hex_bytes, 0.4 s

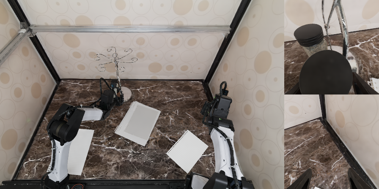R 378 664 462, 38 60 70, 88 0 -48, 65. L -153 808 667, 20 40 89, 97 0 -22, 72. Camera 886, 1 77 64, 100 -1 0

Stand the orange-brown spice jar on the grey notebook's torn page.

80080080080080080050D7F07FC8008067EE7FD3FC
